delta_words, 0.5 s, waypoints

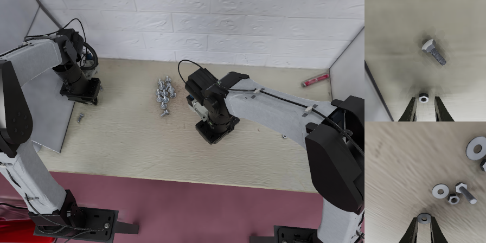R 66 682 266, -2 100 1, 78 1 63, 19. L -316 687 387, 0 100 -2, 99 0 -14, 26. Camera 703, -4 91 41, 100 4 0

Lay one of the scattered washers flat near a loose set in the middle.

R right 9 down 7 near 6 tipnear 1 tipright 2 close 5 L left 1 near 1 tipleft 1 open 1
